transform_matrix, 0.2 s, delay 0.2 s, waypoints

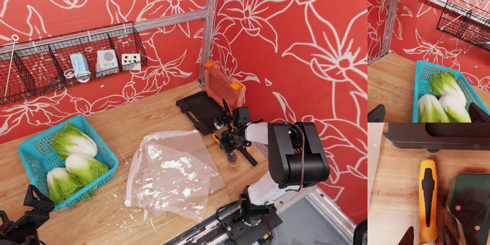R 274 -402 27, 44 -3 -90, 5 -100 5, 33. L 284 293 214, 99 15 -3, 15 -92 36, 94. Camera -88 2 742, 59 -32 -75, -47 -88 1
right matrix: 0.895 0.049 0.443 0.274 0.068 -0.997 -0.027 -0.402 0.441 0.055 -0.896 0.027; gripper: 0.033
left matrix: -0.029 0.145 0.989 0.284 0.360 -0.921 0.146 0.293 0.932 0.361 -0.025 0.214; gripper: 0.094

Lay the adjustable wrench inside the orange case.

right matrix: 0.900 0.050 0.434 0.278 0.069 -0.997 -0.028 -0.402 0.431 0.055 -0.901 0.011; gripper: 0.034
left matrix: -0.030 0.145 0.989 0.284 0.360 -0.921 0.146 0.293 0.932 0.361 -0.025 0.214
